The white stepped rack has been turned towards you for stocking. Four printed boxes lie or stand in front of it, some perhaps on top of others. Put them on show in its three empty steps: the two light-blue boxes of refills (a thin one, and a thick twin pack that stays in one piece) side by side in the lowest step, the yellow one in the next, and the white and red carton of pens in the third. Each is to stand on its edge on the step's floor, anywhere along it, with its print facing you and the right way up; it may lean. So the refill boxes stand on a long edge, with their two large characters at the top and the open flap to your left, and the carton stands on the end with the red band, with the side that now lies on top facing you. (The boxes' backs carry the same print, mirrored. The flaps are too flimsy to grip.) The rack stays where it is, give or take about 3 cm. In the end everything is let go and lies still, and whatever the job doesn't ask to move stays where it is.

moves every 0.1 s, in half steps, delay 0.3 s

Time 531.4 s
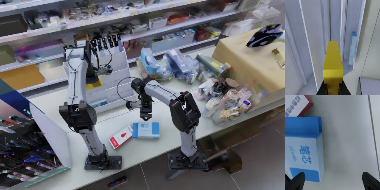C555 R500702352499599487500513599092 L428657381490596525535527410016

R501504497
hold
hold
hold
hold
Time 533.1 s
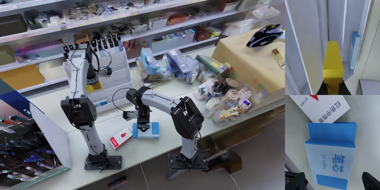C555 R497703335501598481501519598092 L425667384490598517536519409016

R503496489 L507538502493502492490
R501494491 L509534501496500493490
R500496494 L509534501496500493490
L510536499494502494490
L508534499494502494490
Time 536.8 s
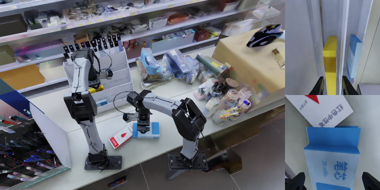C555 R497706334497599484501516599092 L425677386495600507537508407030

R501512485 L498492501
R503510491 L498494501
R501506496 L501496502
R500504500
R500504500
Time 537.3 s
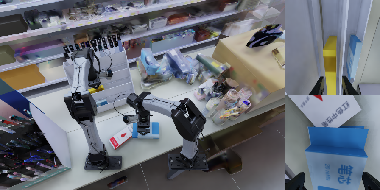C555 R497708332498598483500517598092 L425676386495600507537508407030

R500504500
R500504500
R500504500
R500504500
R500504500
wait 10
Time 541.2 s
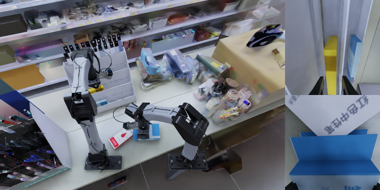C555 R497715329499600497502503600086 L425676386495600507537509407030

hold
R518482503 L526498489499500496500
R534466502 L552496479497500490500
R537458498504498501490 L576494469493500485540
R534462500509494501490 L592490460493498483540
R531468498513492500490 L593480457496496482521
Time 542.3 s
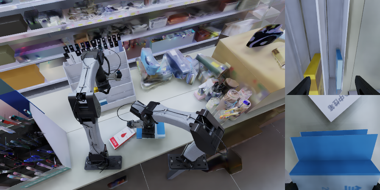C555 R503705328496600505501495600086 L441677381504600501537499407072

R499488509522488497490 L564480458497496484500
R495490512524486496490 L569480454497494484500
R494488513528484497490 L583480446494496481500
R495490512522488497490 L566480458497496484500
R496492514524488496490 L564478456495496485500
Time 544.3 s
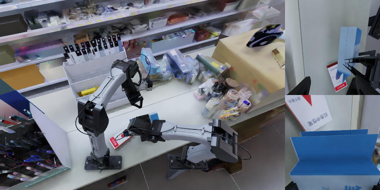C555 R495697333480578559477437575086 L491674354533593481537469412072

R486486530554484485490 L503488489504500494500
R497492524540490481490 L503490489503500495500
R502500520534492476490 L502494493
R498500520531494479490
R495500518530492482490
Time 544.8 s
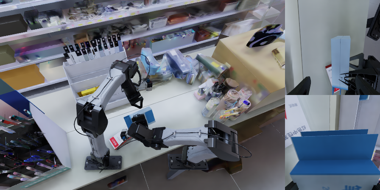C555 R488693338467555577475417549086 L491673353535592482538469413072

R499506515525494481490
R500508513525494479490
R498506513523496480490
R498504513525496481490
R497506511522496482490
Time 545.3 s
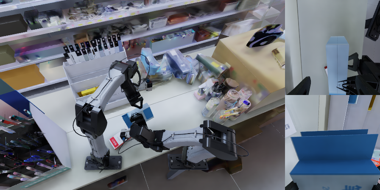C555 R486691341464541584472410532086 L491673352536592482537469413072

R502512508515498481490
R506516506508500480490
R506512504505502488490
R504510505503502491490
R504510505504504492490
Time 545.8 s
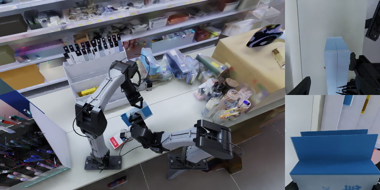C555 R484690342462533586467408521086 L491673352536592482537469413072

R504510505504504492490
R503508503502502493490
R503504501
hold
hold
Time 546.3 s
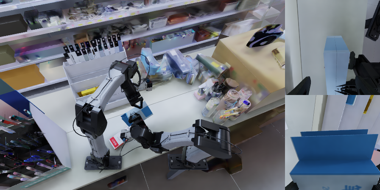C555 R485691343463533587464409519086 L491673352536592482537469413072

L511508494506500498500
L520514489509498495500
L522522484507498496500
L518526486
L515526489
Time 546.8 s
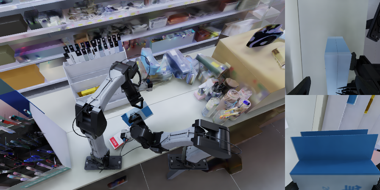C555 R485691343464533587463409519086 L493674353536592484536470412072

L512526492
L507512496
L503502497
L500496500
L500494500
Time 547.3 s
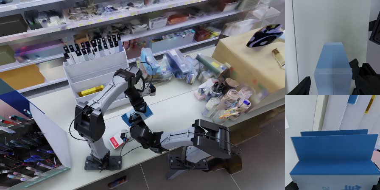C555 R485691343464533587463409519086 L496680350537592486536472411072

L500494500
L500494500
L500496500502498499460
L500498500502500499460
L500500500500500500460
L499500498498500501461
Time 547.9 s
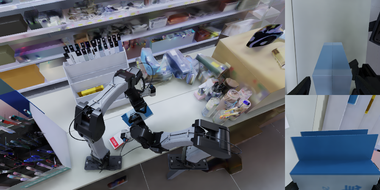C555 R485691343464533587463409519086 L497680350538592486537472412062

L500500500498500501464
L500500500498500501464
L500500500498500501465
R498500501501500502514
R498500501501500502508
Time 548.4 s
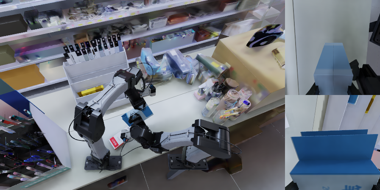C555 R485691343464533587463409519086 L497680350538592487537472411036

R498500501500500500507
hold
hold
hold
R506492481
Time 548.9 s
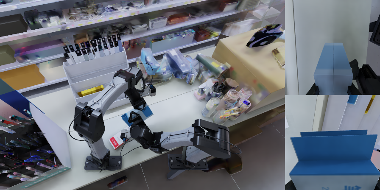C555 R485691343464533587463409519092 L497680350538592487537472411036

R515486462
R517480442499498503500 L501498504
R518478433500498506500 L499496509
R503488425500490506500 L487492523511500507490
R492498423499482504500 L474490538513502513490
R490502436499484503500 L472494536511502515490
R491508440499482498500 L458496547511502522490
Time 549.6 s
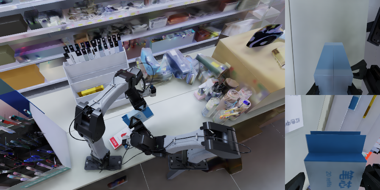C555 R487689333462535586457411517092 L497680350538591485537471412036

R487512435499480498500 L447492557513502527490
R487512439499480498500 L446490562515502527490
R489518439501478496500 L443492565517504528490
R486522437499476492500 L439492566518504530490
R487524439501476489500 L439494566516504530490
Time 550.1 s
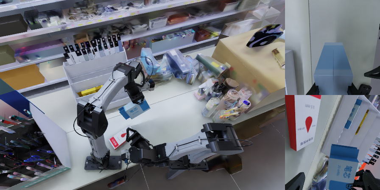C555 R482690318448536578453412510092 L492676359529596494539483409036

R488524443501478489500 L436498567517504532490
R489520447499480492500 L439502564517504532490
R489516453499480492500 L443504558514504531490
R490512463498484494500 L450504546511502526490
R493508477499490496500 L457508537507502523490
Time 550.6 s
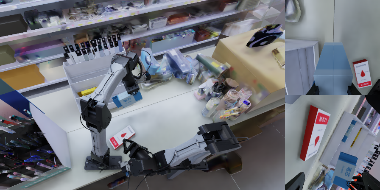C555 R478693306438538569449414501092 L483672373514599506539500408036

R495504485499494496500 L461512529506502519490
R496502489 L466516526503502516490
R495500491 L469516521502500514490
R495498491 L473514521502500514490
R495496491 L475512521504500511490
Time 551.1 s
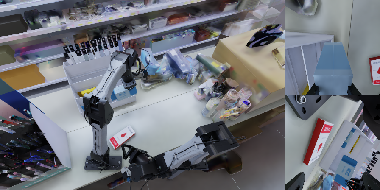C555 R478695301435540565446416498092 L477673381502599513537511408036

R496496493 L478510522504500511490
R494496496 L476512523504500511490
R497496497 L479510519503500510490
R497498499 L482510514502500508490
L485506511502498508490
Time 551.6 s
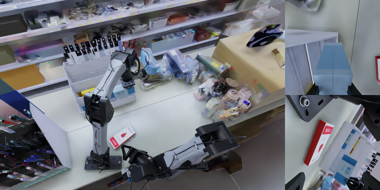C555 R477696300435541564445416498092 L474674384498599514536514408036

L486506509502498506490
L487506506502498506490
L487506506
L489508504
L492508501
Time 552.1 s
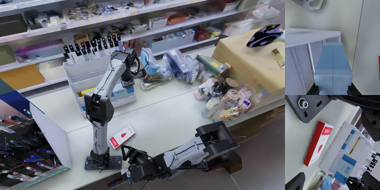C555 R477695300434541564446416498092 L473674385496599515536515408036

L496508499
L497508497
L499508496
L499508496
L499504498
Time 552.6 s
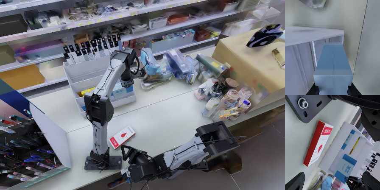C555 R477695300434541564446416498092 L472674387494598517536517408036

hold
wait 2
L501516504
L499534509499498503490
L497546505
L495546504
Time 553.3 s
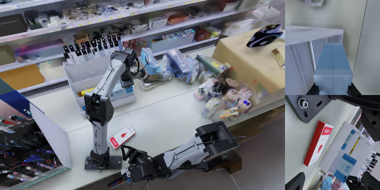C555 R477695300434541564446416498092 L472676386494599516536517408036

L495546504
L495544504
L496544501
L496542499
L496534499
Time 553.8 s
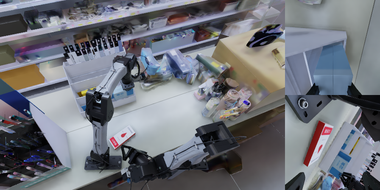C555 R477695300434541564446416498092 L472685388493599515536517408036

L496518499
L498514501
L499514503
L498516501
L498516501
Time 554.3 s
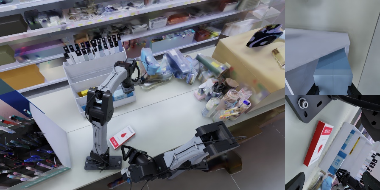C555 R477695300434541564446416498092 L471694389493599514537516408036

L498516501
L498516501
L498518501
L497514499
L500508500
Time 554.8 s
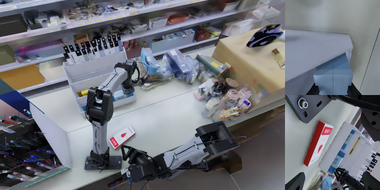C555 R477695300434541563446416498092 L471697390493599515537517408036

hold
hold
hold
hold
L500500500501500502514
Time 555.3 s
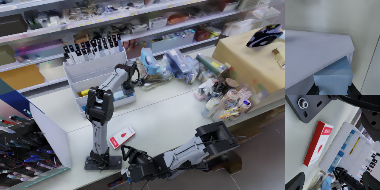C555 R477695300434541563446416498092 L471699390493599515537516408036

L500500500501500502513
L500500500501500502511
hold
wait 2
L504476494
L505450490
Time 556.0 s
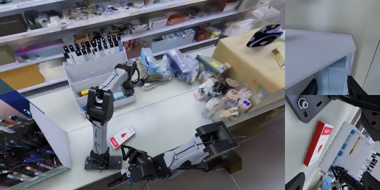C555 R477695300434541563446416498092 L470699390492598515536517409047

L508440468498496501500
L513440450498492501500
L516456427498486501540
L517468417498484501540
L514484407494482502524
L508488432496484501506
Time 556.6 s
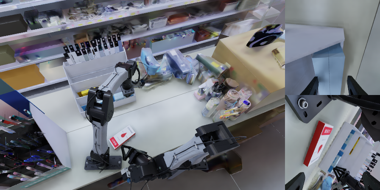C555 R477695300434541563446416498092 L470695384488599509537513408058

L506494433496482501500
L503498425496482501500
L505502412494482502500
L507494437498484501500
L505498437498484501500
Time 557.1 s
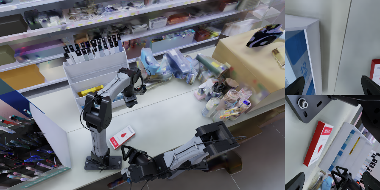C555 R477695300434541563446416498092 L472696369485599502544508411091

L504504429496482501500
L506510414494482502500
L507502437498484501500
L505504437497484499500
L506510435497484499500
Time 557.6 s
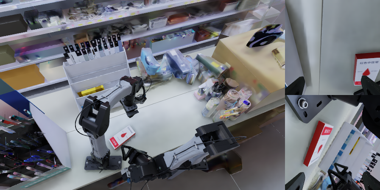C555 R477695300434541563446416498092 L472700354481598494551505414091

L508514428497484497500
L510510440499484496500
L507508451499486496500
L508508460501488496500
L506508467501490496500
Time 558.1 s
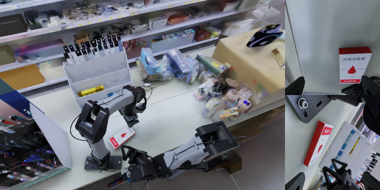C555 R477695300434541563446416498092 L472704340477597488556503417091

L507504470501490496500
L507502475500492494500
L508500479500492494500
L508500479500494494500
L508500479503494495500
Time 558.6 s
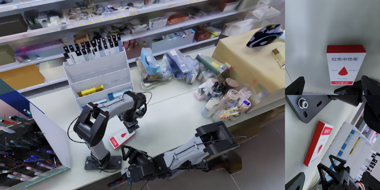C555 R477695300434541563446416498092 L471708334477596485560502420091

L508500479501494496500
L508496485503496495500
L508494491502496493500
L508492493502496493500
L506490494502498493500
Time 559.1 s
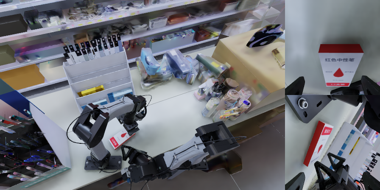C555 R477695300434541563446416498092 L471710330476596483562502422091

L506490494503498495500
L506490494503498495500
L507494496
L503498495
L501498497
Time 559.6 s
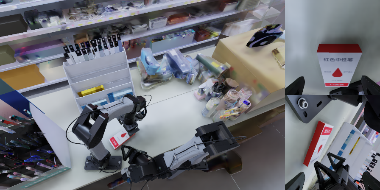C555 R477695300434541563446416498092 L471710330478596484562501422091

hold
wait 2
L500512494
L500524487500502500500
L497524484
L496524487
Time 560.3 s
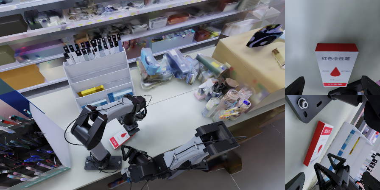C555 R477695300434541563446416498092 L472709329479597484563501422091

L496524493
L494524494
L494522494498502501500
L494518494
L494518494
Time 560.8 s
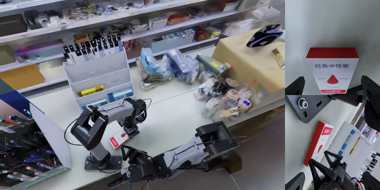C555 R477695300434541563446416498092 L472714327480597485562501422091

L494520496
L494522496
L494518494
L492514494495502504500
L494510496495502504500
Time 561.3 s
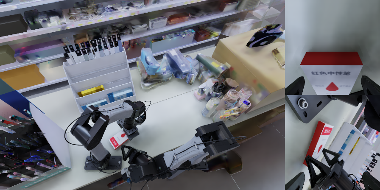C555 R477695300434541563446416498092 L472717327480597486562501422091

L495510497
L495510497
L495510497
L495508497
L497506499496502501460
L498502501498500501460
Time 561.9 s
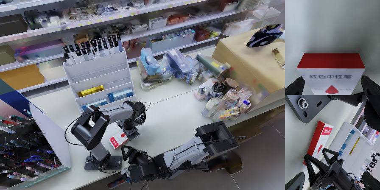C555 R477695300434541563446416498092 L471718326480597485562501422091

L498502501500500500460
L500500500500500500460
L500500500500500500460
L500500500500500500460
hold
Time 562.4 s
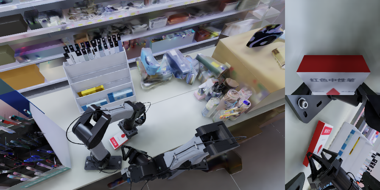C555 R477695300434541563446416498092 L471719326479596484562500421064

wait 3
L498476501
L498450501
L499422521511494496490
L507400553528488489490
L504394577543480484490
L491400583548476486490
L480406582549472490490
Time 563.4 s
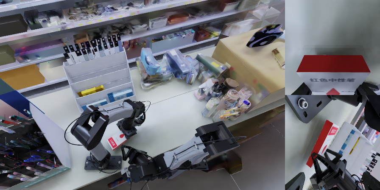C555 R477695300434541563446416498092 L470713325478596482562500422064

L476408581550470492490
L474406582550468492490
L472406583552468492490
L470404583554468491490
L471400585554468491490
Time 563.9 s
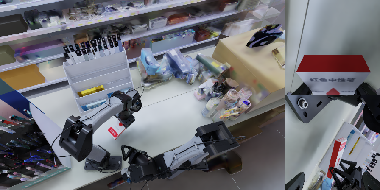C555 R477695300434541563446416498092 L469697339489599505573512433064

L468398584554466491490
L468396582554466491490
L464394577553466489490
L461390576555466488490
L461386574555466488490
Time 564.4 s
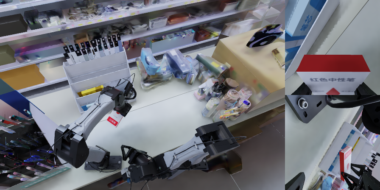C555 R477695300434541563446416498092 L465684354492595531585523452064

L460384572555466488490
L460384570553464489490
L456382567553464489490
L453380563555464487490
L451380562555464487490
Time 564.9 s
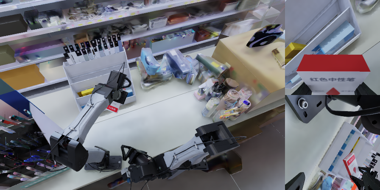C555 R477695300434541563446416498092 L460670369491582556593527476064

L450378558553464487490
L451378556553464487490
L450380558552462485490
L450390558550462486490
L446396560548462486490
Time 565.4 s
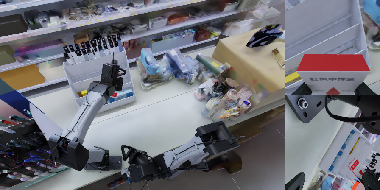C555 R477695300434541563446416498092 L455654383486562577598522501064

L445398556548464485490
L449416544538470488490
L459434528529476491490
L466448519523482493490
L471450516521484493490
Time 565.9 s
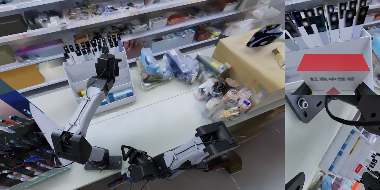C555 R477695300434541563446416498092 L448639397475539588597510523064

L472450511519486494490
L474450511517486494490
L475448512519488494490
L476446512520488496490
L478450505518488496490
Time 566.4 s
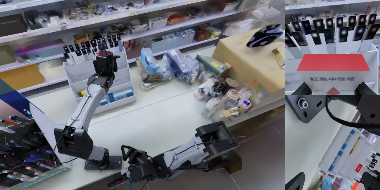C555 R477695300434541563446416498092 L445637401470533589595505530064

L481452500515490495490
L482452497513490496490
L482454497513492496490
L482454497513492496490
L484454497513492496490
